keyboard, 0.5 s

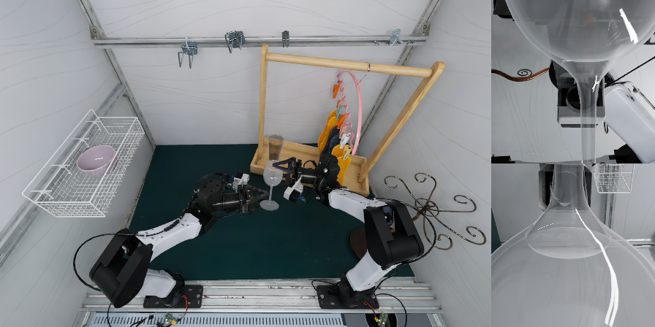R 103 609 491, -98 0 19, 0 -100 1, 68. L 57 611 377, 99 2 13, 2 -100 3, 45. Camera 866, -1 75 66, 100 1 0

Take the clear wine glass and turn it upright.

R> x7 L> d17 w3
